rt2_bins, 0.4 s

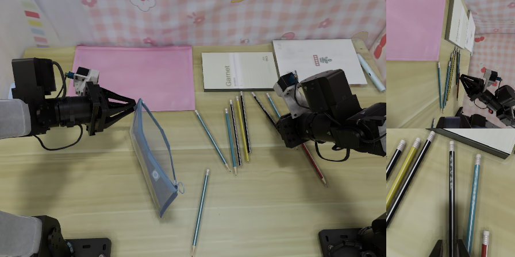R 277 -178 33, 52 21 -83, 39 -92 0, 16. L 297 179 100, 34 -86 -38, 15 -34 93, 16. Camera -52 59 596, 50 -3 -87, -4 -100 1

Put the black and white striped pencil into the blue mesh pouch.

0 127 127 116 128 128 128 212 128 128 128 128 128 128 255
